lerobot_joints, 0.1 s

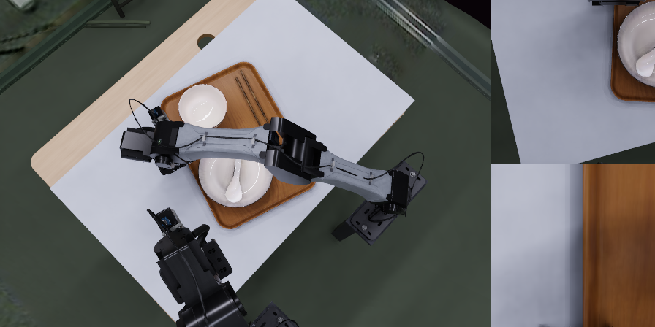R joints 35 147 128 -68 15 53, 437 27 16, 19 -18 -97, -32 -94 11, 37. L joints -15 61 81 -81 0 0, 212 174 292, 46 -13 -88, -26 -97 1, 28. Camera 92 154 1175, 18 -18 -97, -72 -70 0
{"right_j1.pos": 35.4, "right_j2.pos": 147.1, "right_j3.pos": 128.0, "right_j4.pos": -67.9, "right_j5.pos": 14.9, "right_j6.pos": 52.9, "right_grip.pos": 41, "left_j1.pos": -14.9, "left_j2.pos": 61.2, "left_j3.pos": 81.2, "left_j4.pos": -81.2, "left_j5.pos": 0.3, "left_j6.pos": 0.1, "left_grip.pos": 30}

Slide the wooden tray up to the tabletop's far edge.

{"right_j1.pos": 35.1, "right_j2.pos": 145.8, "right_j3.pos": 125.4, "right_j4.pos": -66.8, "right_j5.pos": 14.5, "right_j6.pos": 52.4, "right_grip.pos": 41, "left_j1.pos": -14.9, "left_j2.pos": 61.2, "left_j3.pos": 81.2, "left_j4.pos": -81.2, "left_j5.pos": 0.3, "left_j6.pos": 0.1, "left_grip.pos": 31}
